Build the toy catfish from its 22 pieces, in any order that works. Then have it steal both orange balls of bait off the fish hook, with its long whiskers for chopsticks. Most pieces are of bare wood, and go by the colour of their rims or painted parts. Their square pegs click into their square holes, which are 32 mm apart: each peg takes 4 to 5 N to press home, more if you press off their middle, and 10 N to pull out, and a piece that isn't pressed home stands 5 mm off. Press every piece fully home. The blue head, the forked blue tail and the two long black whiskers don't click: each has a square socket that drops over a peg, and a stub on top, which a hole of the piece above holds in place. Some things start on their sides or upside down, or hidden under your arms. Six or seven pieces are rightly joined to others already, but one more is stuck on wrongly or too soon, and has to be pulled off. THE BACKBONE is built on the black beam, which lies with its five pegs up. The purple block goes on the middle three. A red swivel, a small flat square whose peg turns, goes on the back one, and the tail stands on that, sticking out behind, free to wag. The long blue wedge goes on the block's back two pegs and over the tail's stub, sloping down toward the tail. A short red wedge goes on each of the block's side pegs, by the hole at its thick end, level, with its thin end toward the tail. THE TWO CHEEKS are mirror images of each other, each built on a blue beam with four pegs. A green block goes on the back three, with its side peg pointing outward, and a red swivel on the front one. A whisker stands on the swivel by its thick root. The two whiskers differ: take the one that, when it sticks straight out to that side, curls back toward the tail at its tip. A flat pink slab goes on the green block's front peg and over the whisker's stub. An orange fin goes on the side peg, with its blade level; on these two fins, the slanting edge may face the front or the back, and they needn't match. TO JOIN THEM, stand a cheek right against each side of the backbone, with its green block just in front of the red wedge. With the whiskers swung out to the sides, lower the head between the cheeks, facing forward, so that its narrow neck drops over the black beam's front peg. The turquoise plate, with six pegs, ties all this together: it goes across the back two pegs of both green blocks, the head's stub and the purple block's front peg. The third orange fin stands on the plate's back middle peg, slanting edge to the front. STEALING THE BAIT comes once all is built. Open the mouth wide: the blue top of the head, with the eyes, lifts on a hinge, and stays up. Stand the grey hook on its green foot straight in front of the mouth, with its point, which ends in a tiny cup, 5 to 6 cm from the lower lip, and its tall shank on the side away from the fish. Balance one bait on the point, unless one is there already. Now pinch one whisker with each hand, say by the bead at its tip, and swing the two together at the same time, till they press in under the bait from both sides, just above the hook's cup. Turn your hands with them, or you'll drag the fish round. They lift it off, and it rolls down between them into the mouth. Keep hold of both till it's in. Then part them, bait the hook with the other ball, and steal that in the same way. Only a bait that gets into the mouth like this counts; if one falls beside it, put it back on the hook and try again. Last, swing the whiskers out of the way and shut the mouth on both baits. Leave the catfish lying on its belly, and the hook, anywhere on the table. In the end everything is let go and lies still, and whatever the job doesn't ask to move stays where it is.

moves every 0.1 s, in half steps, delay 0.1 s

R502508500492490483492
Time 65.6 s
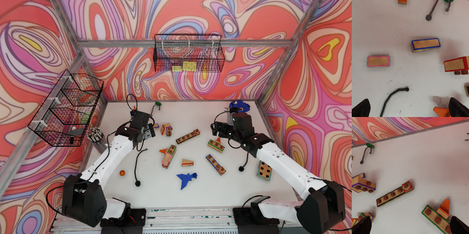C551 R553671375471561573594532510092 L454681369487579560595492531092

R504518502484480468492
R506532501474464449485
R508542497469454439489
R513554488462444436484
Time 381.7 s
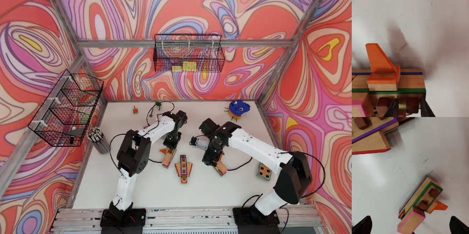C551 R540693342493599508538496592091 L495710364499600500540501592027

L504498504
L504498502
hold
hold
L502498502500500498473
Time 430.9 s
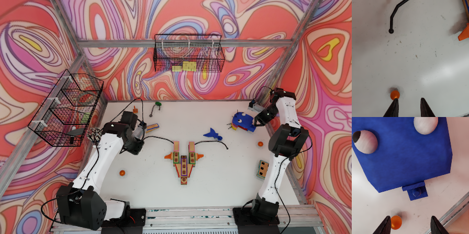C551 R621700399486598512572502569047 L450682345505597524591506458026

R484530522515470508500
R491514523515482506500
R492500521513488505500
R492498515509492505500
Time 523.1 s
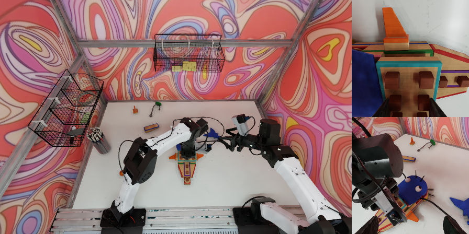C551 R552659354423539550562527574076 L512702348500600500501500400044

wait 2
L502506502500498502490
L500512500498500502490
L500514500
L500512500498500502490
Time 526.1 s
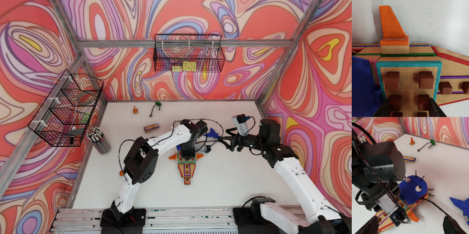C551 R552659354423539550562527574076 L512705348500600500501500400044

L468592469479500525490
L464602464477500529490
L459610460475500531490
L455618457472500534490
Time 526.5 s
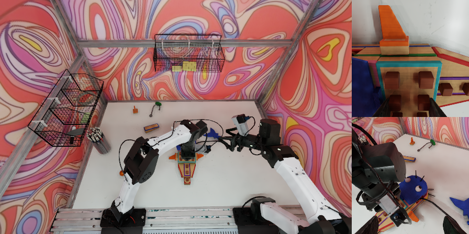C551 R552659354423539550562527574076 L512706348500600499501499400044

L500500500500500500490
L500500500
L504494504
L502496502
L502496502
hold
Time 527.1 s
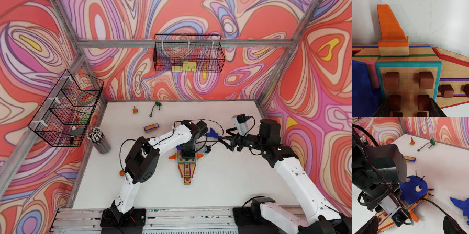C551 R552659354423539550562527574076 L512706348499600499501499400044

hold
hold
hold
hold
hold
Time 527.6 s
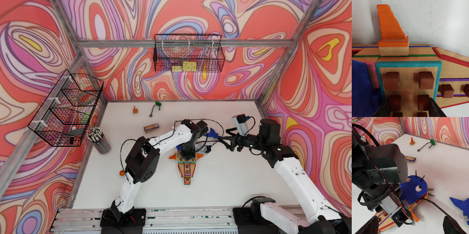C551 R552659354423539550562527574076 L512706348498600498501498400044

hold
hold
L500500500502500498514
L502500502502500498506
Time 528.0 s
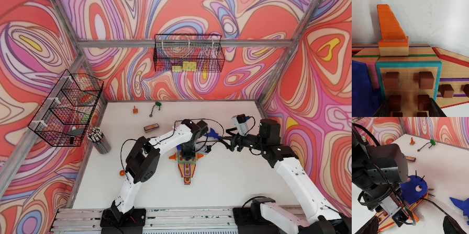C551 R552659354423539550562527574076 L512706348498600498501498400044

L500500500502500498505
hold
L502496500
L502496500
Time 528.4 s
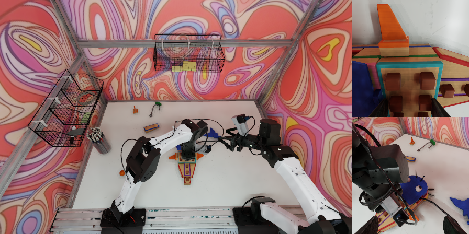C551 R552659354423539550562527574076 L512706348498600498501498400050

L500496500
L502468500
L504438502504500496500
L488398518511490491500
L467370530516480486500
L424380557522456481500
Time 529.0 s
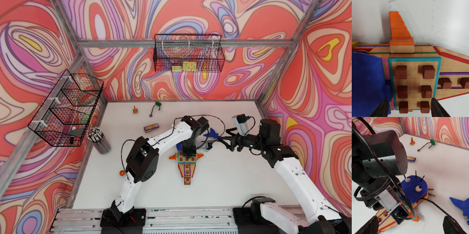C551 R552659354423539550562527574076 L512699351501600500504500400050

L393384581531436474500
L377410601539422469500
L376440611545418469500
L388462624548418466500
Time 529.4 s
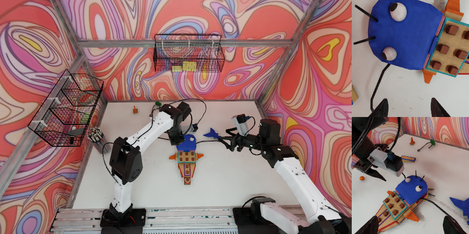C551 R552659354423539550562527574076 L492687365507599515541511409050

L395468633554418465500
L396462645562418463500
L393452649566420464500
L391454656568422464500
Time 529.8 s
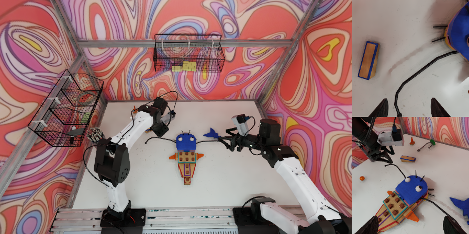C551 R552659354423539550562527574076 L469691385507592539580518442050

L390460658568424466500
L388458658570428466500
L386460658573432467500
L387482654571436470500
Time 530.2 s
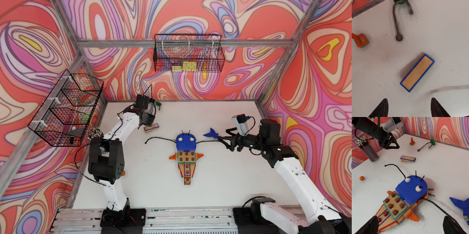C551 R552659354423539550562527574076 L450692406499578563597517481050

L387498650571440470500
L405532632567450474500
L419558614564458476500
L441556600558470483500
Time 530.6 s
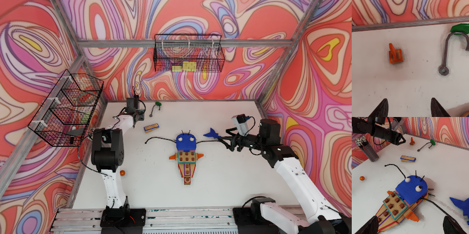C551 R552659354423539550562527574076 L435705421489566574599508507050

L455536596555478488500
L470494588547486492500
L480464585542490495500
L490438568536494500500
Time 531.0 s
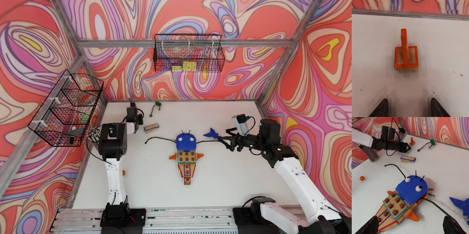C551 R552659354423539550562527574076 L429720432486557581599501517050

L496452539524496501500
L498458518518496500500
L498458516518496500500
L498458516518498500500
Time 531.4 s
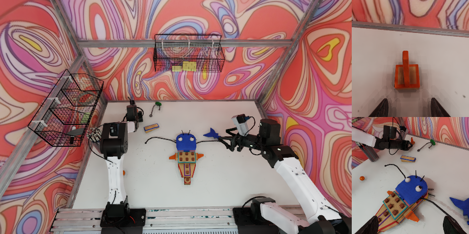C551 R552659354423539550562527574076 L429720434485555582599500517050

L498458516516498502500
L498460514516498502500
L498460514516498502500
L498462514516498502500
L498462514514498502500
L498462514514498502500
L497462512514498502500
L497462512514498502500
L498462514514498502500
L498462514514498502500
L498462514514498502500
L498462514514498502500
L494464531516496502500
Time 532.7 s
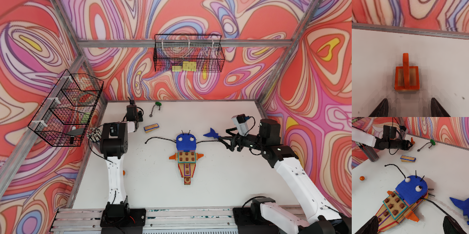C551 R552659354423539550562527574076 L429719434485554583598500517050

L489466544516496502500
L491470541514498502500
L490484535510498501500
L491494529506498501500
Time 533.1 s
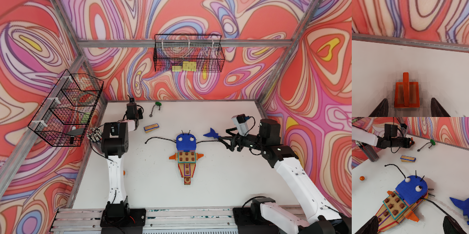C551 R552659354423539550562527574076 L428717440484550585598500518050

L491498529
L494496519
L496498515
L494496515
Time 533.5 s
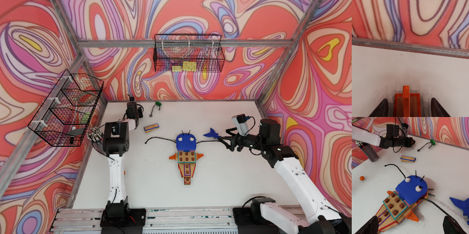C551 R552659354423539550562527574076 L427718443484549586598500519050

L494498517
L495502507
L498508498498500500500
L498506496
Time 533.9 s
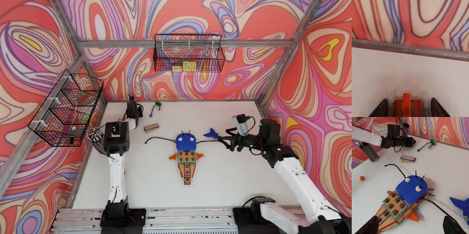C551 R552659354423539550562527574076 L427719444483548586598500519050

L500504496
L500504496
L500504496
L500504496
L500504496
L500504496
L500504496
L500504496
L500504498
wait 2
